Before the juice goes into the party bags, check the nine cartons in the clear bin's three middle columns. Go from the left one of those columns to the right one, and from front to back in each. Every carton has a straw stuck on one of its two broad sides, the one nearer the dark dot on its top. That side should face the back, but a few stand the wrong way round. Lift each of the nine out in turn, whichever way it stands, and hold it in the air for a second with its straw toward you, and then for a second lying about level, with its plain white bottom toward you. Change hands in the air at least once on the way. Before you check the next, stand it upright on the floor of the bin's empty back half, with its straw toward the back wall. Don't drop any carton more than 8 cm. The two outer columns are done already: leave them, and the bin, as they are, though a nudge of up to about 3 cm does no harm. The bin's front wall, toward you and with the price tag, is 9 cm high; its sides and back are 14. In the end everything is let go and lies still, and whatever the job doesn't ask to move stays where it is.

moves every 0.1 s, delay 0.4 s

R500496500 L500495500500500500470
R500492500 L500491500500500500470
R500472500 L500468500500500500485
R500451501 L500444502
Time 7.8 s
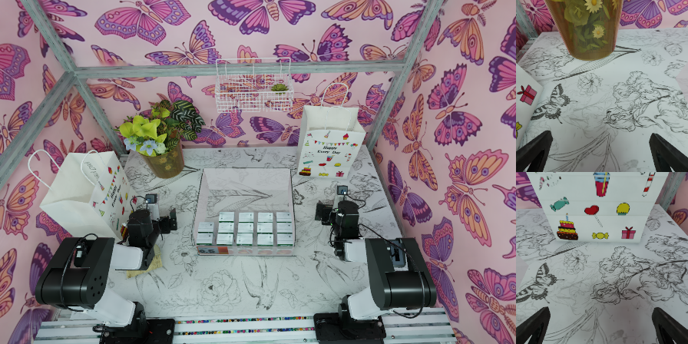C552 R566707379503545589600499497093 L412711377496545589600505502093

R499427503 L502420503499501499500
R499420502 L503414501493501498500
R489433493496497509500 L516440488479502497500
R478449485493494518500 L528469476468503496500
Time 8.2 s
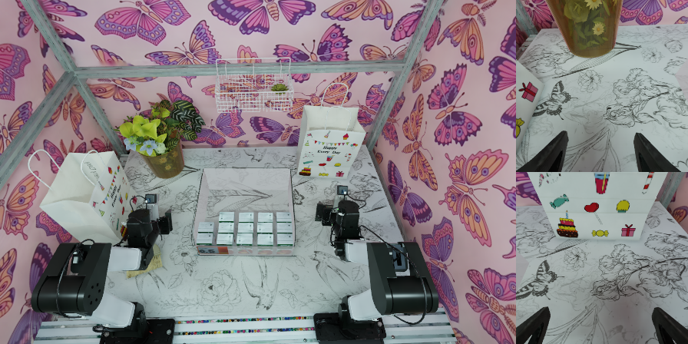C552 R566705378503546589600499497093 L412708376496546588600505502063

R455475475490486536500 L546504462460503495500
R436490469489480550500 L555522453458502495500
R420499465485475561500 L557528449458500496500
R412500464483472567500 L554526450460497497500
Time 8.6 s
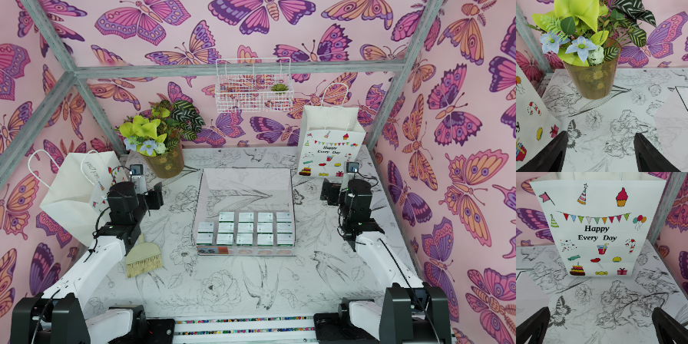C552 R566675381502537593600503497093 L414674380498542591600503501063

R409502462476470568500 L552517452463496498500
R409498462472468568500 L552511454465495498500
R417488466469468563500 L551511454469494499500
R425484469467467559500 L551512455471494500500
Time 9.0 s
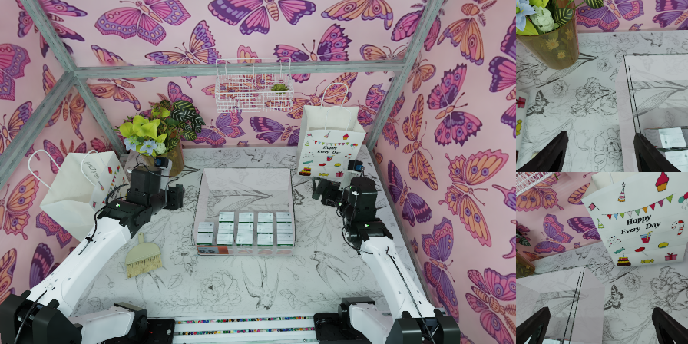C552 R550670374470537588588546511093 L437674370510570570599495490063

R447482476472471547500 L543526458478494500500
R464480480478474537500 L536537465484494500500
R480477486488482524500 L519549476490494501500
R489478489496488515500 L509556487494494501500
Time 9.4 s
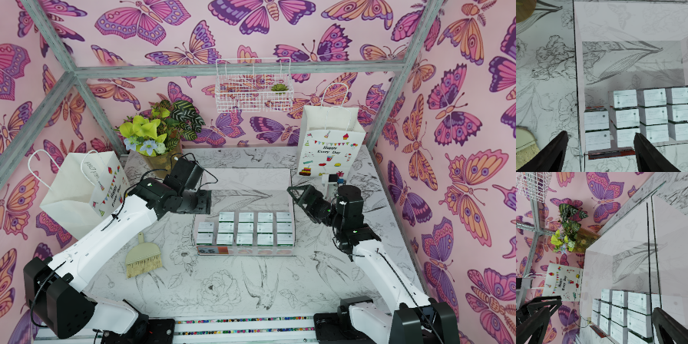C552 R525675364428527563539592506093 L458676359514588545599489490063

R494483491500492508500 L504544498498495500500
R497489494502495504500 L504527504501496498500
R498494496501497502500 L506509507503497497500
R498496497502498501500 L504502506502498497500
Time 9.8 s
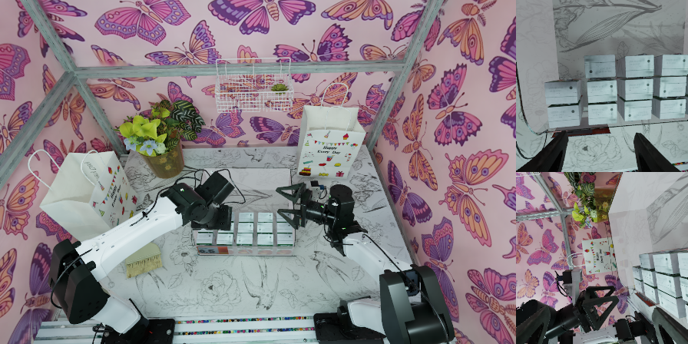C552 R514673360409510541504599485093 L470691347512595529599490493063

R499497498 L501501503
R500498499 L499502501
L499502499
L499503499
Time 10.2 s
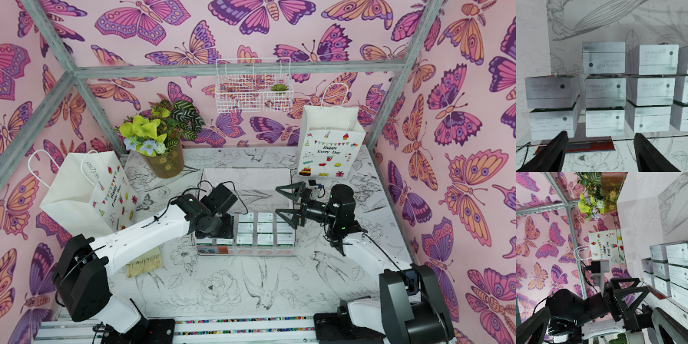C552 R513671359408507538502599485093 L471697348512595530599489496063

L499502499
L499502499
L499502499
L499502499
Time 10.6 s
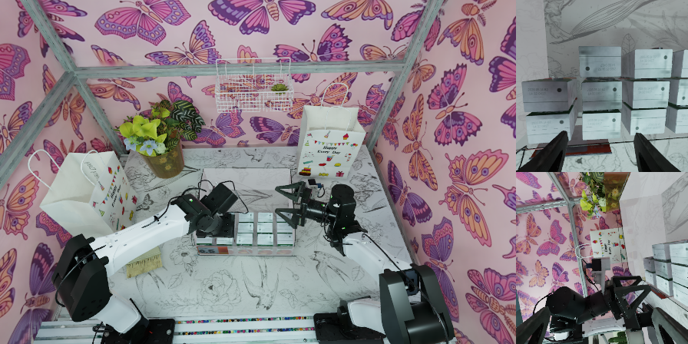C552 R513670358407506537501599486093 L471697349513594531599488496063

hold
hold
hold
L501502499499501502500
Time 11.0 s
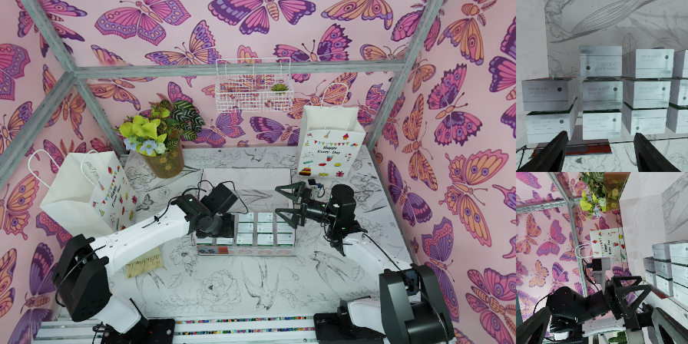C552 R513670358407506537501599486093 L471697348513594530599488496063

L503503498498501503500
L505510498497502505500
L507513498496503505500
L507511499498503503500
L505507501
L504500502
L504499502
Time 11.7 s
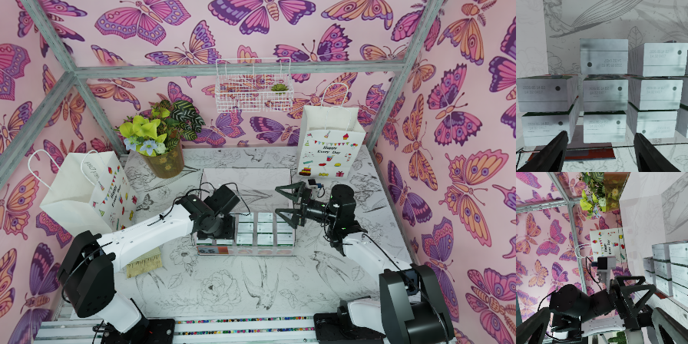C552 R513670358407506537501599486093 L471702348509596526600492496063

L503499501
L502499500
hold
hold
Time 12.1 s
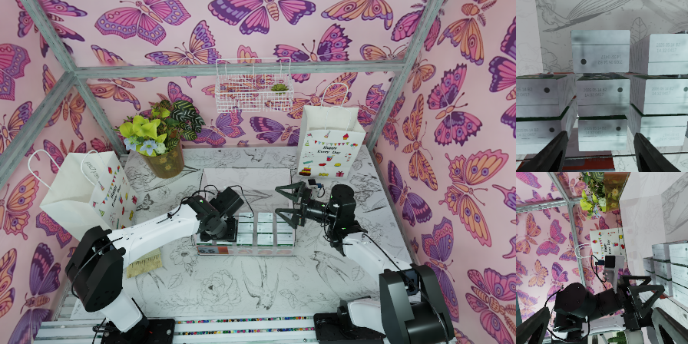C552 R513670358407506537501599487093 L472704348508597525600493496063

hold
hold
hold
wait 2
L500501500
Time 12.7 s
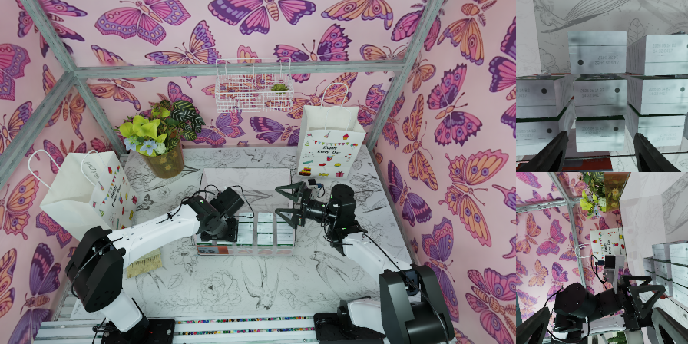C552 R513670358407506537501599487093 L473704348509596525600492495063

L499503500500500501500
L499510500498500503500
L498516500496500505500
L499523500495500506500
L499524500495501507500
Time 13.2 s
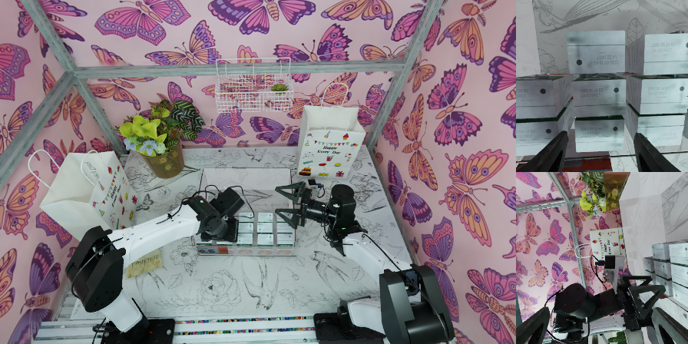C552 R513670358407506537501599486093 L473704347509596525600493495063

L500516501496501505500
L500509502498501504500
L499503503
L499500503
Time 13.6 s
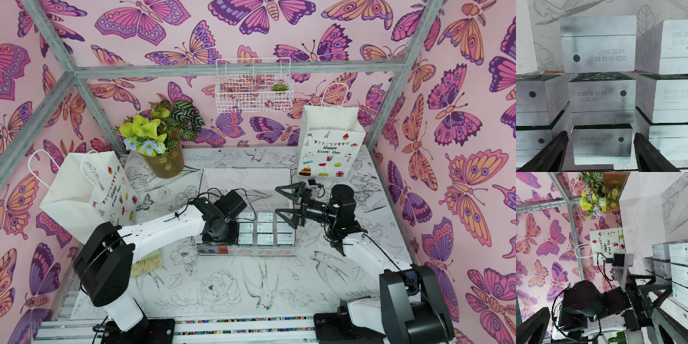C552 R513670358407506537501599486093 L472710347504598521600497494063

L499500503
L499500503
L499500503
L499500503
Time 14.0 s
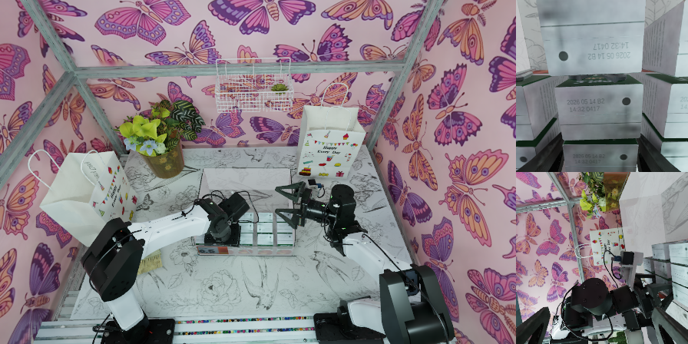C552 R513670358407506537501599486093 L472713346502598518600499493063

L499499502
L499499502
hold
hold
hold
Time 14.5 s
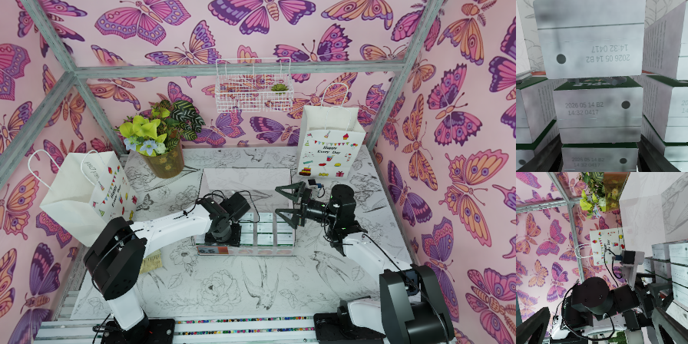C552 R513670358407506537501599486093 L473713347501598518600500493063

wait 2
L500499501500499499493
L500500500500499499493
L501500500500500499486
L501500499500500499486
L501496499500500499486
L500492499500500499486
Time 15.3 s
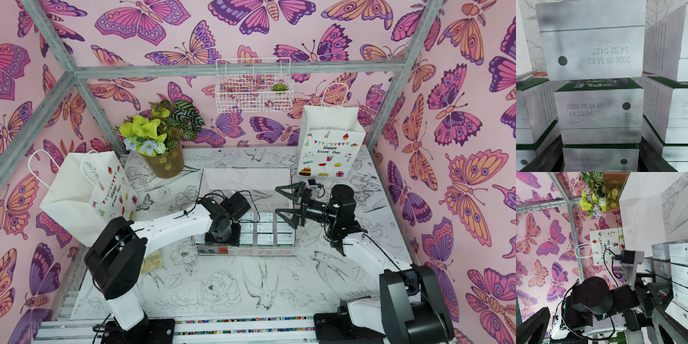C552 R513670358407506537501599486093 L472713347500598518600501493058

L498472499500500499486
L496453500500500499493
L497429500501500498493
L495414499501500498493
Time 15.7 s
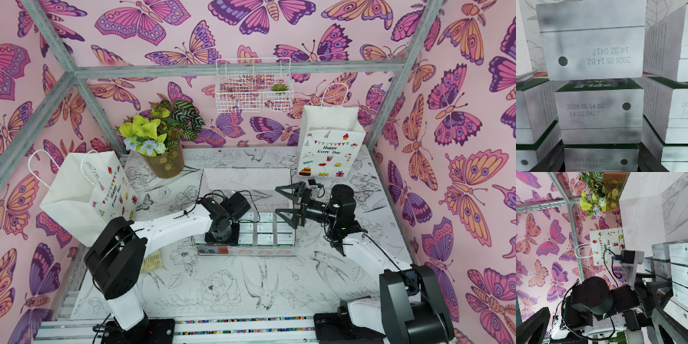C552 R513670358407506537501599486093 L472713347500598518600501493051

L492417495500503497490
L491427493499506497490
L493451492500522493490
L497468490500537489490
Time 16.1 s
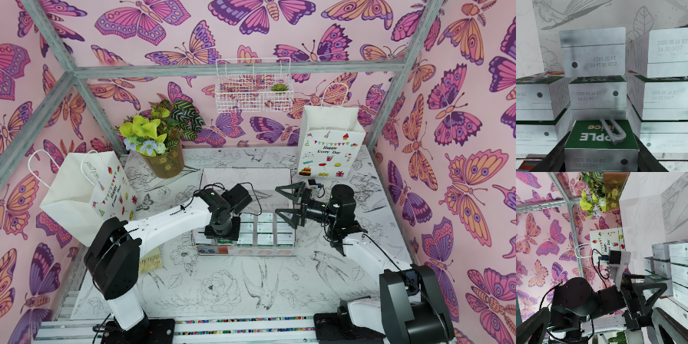C552 R513670358407506537501599486093 L474702348500598518600501493050

L505479490505555484490
L513482492510567478490
L523481496520574472490
L531478499527577467490
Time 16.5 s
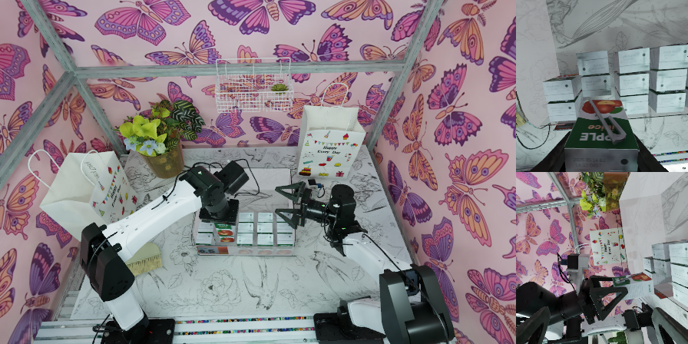C552 R513670358407506537501599486093 L474683350506598519598497483050

R500501500 L535474501536576463490
L538469502543575460490
R499501500 L538466502551570458490
R500501500 L538462500557567455490
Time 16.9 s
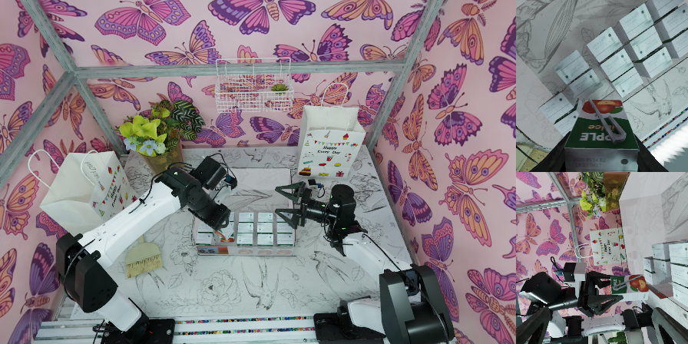C552 R513670358407506537501599486093 L472682347529595512573486433050

R500502501 L537458499564561453490
L536453499569557450490
L532449499574550449490
L528446498578544447490
